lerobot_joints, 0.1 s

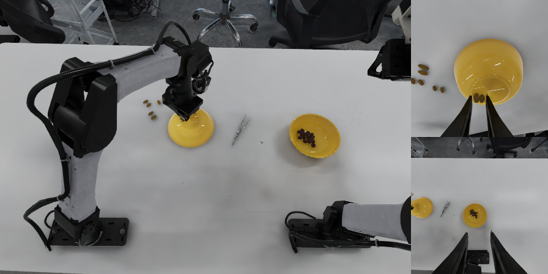R joints -13 78 99 -85 -6 -11, 277 -354 322, 47 1 -88, 0 -100 -1, 34. L joints -35 123 99 -67 0 2, 332 76 64, -2 2 -100, -61 -79 -1, 20. Camera -81 2 715, 46 1 -89, 1 -100 -1
{"right_j1.pos": -13.0, "right_j2.pos": 77.7, "right_j3.pos": 99.3, "right_j4.pos": -84.6, "right_j5.pos": -6.2, "right_j6.pos": -10.9, "right_grip.pos": 37, "left_j1.pos": -35.2, "left_j2.pos": 123.4, "left_j3.pos": 98.9, "left_j4.pos": -67.3, "left_j5.pos": 0.3, "left_j6.pos": 2.3, "left_grip.pos": 22}

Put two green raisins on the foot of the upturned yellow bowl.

{"right_j1.pos": -13.0, "right_j2.pos": 77.7, "right_j3.pos": 99.3, "right_j4.pos": -84.6, "right_j5.pos": -6.2, "right_j6.pos": -10.9, "right_grip.pos": 39, "left_j1.pos": -35.2, "left_j2.pos": 122.9, "left_j3.pos": 98.7, "left_j4.pos": -67.1, "left_j5.pos": 0.3, "left_j6.pos": 2.3, "left_grip.pos": 36}
